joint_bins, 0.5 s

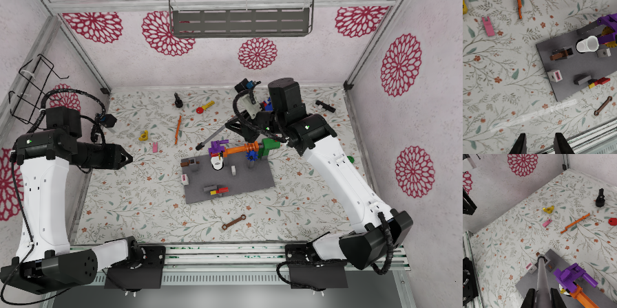R joints 26 87 89 -39 -36 -2, 327 -27 344, 32 82 -48, 81 -50 -32, 10. L joints 11 77 86 -85 24 15, 256 284 270, 31 -36 -88, -18 -93 31, 24. Camera -42 -35 905, 44 1 -90, -1 -100 -2

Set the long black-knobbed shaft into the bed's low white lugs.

121 138 129 128 111 187 0 128 124 125 128 126 130 68
